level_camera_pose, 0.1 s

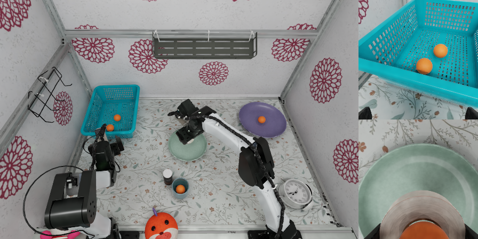R 34 789 532, -21 94 27, 79 0 61, 73. L -341 774 499, -33 33 89, 94 0 34, 92. Camera 880, 0 78 63, 100 0 0
R509697383479594527579500561073 L415693375467533589594500534092

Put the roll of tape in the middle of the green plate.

R509698383480594526579500561062
